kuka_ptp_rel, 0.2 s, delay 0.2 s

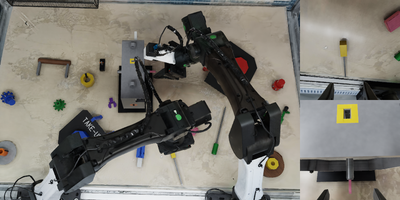R joints 20 122 109 -57 -41 -64, 408 -31 161, -1 70 -71, 100 3 1, 57. L joints -63 123 109 -73 12 -80, 166 -93 106, -17 -14 -97, 30 -95 8, 34. Camera 33 -11 1002, 30 0 -95, 3 -100 1

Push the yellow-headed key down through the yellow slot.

R: GRIP(58.1)
L: PTP_REL {A1 0.12, A2 0.71, A3 -0.82, A4 1.11, A5 0.16, A6 0.30}
L: GRIP(33.8)
